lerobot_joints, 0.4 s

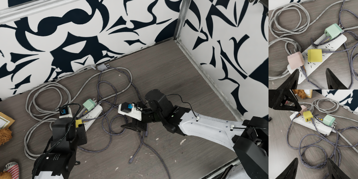R joints 20 100 53 9 -33 -22, 389 -68 98, 43 73 -53, 86 -52 -2, 60. L joints -27 103 74 -23 -13 -10, 437 131 111, 63 -6 -77, -19 -98 -9, 56. Camera 164 -9 776, 43 -20 -88, -45 -89 -1
{"right_j1.pos": 19.8, "right_j2.pos": 99.7, "right_j3.pos": 52.5, "right_j4.pos": 9.0, "right_j5.pos": -32.8, "right_j6.pos": -21.6, "right_grip.pos": 63, "left_j1.pos": -27.2, "left_j2.pos": 103.2, "left_j3.pos": 73.9, "left_j4.pos": -23.2, "left_j5.pos": -13.4, "left_j6.pos": -10.3, "left_grip.pos": 59}

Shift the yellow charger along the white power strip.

{"right_j1.pos": 19.9, "right_j2.pos": 99.9, "right_j3.pos": 52.8, "right_j4.pos": 9.5, "right_j5.pos": -32.7, "right_j6.pos": -21.6, "right_grip.pos": 63, "left_j1.pos": -29.3, "left_j2.pos": 107.3, "left_j3.pos": 79.3, "left_j4.pos": -27.4, "left_j5.pos": -19.0, "left_j6.pos": -14.6, "left_grip.pos": 59}
